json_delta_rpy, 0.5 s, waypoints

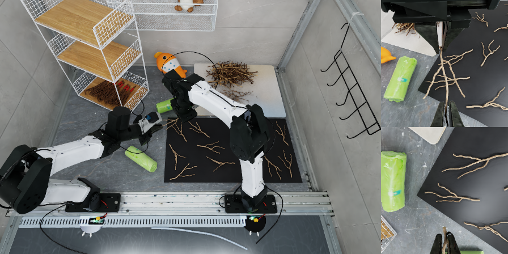R 327 -31 134, 19 8 -98, -82 -53 -21, 5. L 271 59 136, 45 -77 -46, -89 -41 -20, 5. Camera -173 -47 891, 51 -2 -86, 0 -100 3

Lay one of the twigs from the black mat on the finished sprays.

{"right": {"position": {"x": -0.2, "y": -0.2, "z": -0.4}, "rotation": {"roll": 0.6, "pitch": 0.1, "yaw": -0.2}, "grip": 0.32}, "left": {"position": {"x": 0.1, "y": 0.1, "z": 0.0}, "rotation": {"roll": 0.2, "pitch": 0.0, "yaw": 0.4}, "grip": 0.00}}
